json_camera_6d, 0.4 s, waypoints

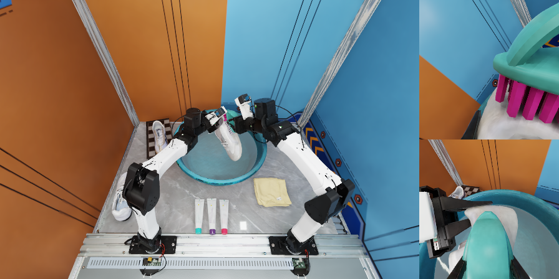R 104 -83 766, -57 -21 79, 81 -31 50, 45. L 47 -122 826, 68 -49 54, 56 83 5, 16. Camera 882, 0 -64 -77
{"right": {"position": [0.104, -0.083, 0.766], "rotation": [-0.136, -0.927, -0.350, 0.809, -0.307, 0.501], "gripper": 0.045}, "left": {"position": [0.047, -0.122, 0.826], "rotation": [0.475, -0.268, -0.838, 0.558, 0.828, 0.051], "gripper": 0.016}}

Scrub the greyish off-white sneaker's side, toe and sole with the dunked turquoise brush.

{"right": {"position": [0.119, -0.020, 0.761], "rotation": [-0.154, -0.941, -0.302, 0.819, -0.292, 0.495], "gripper": 0.034}, "left": {"position": [0.048, -0.124, 0.824], "rotation": [0.469, -0.261, -0.844, 0.562, 0.825, 0.057], "gripper": 0.000}}
